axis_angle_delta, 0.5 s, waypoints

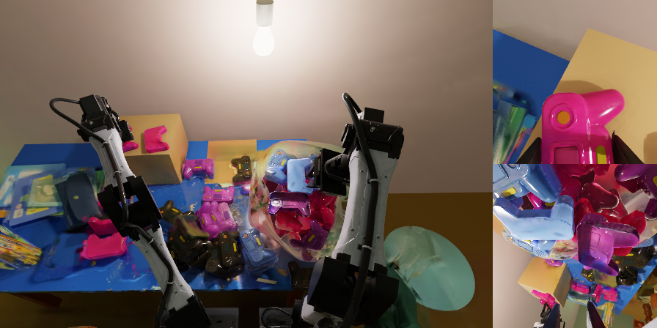R 284 -156 282, 34 38 -86, -94 11 -32, 20. L 545 450 197, 65 28 -71, 42 -91 3, 57. Camera -105 -8 817, 64 2 -77, 0 -100 -3

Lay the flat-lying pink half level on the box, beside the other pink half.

right position: 0.0 0.0 0.0
left position: -0.1 -0.1 0.0; rotation: -0.04 0.45 -0.89 0.5; gripper: 7.4
